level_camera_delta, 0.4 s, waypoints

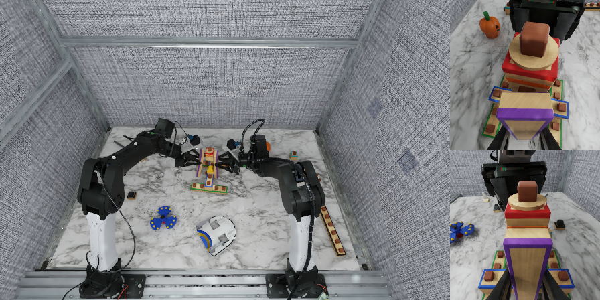R -23 743 557, -97 21 11, 12 1 99, 31. L -106 739 562, 80 59 8, 9 0 -100, 31. Camera 869, 0 77 64, 100 -1 0

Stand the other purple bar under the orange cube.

R496514492496499498469 L510506506500514494469
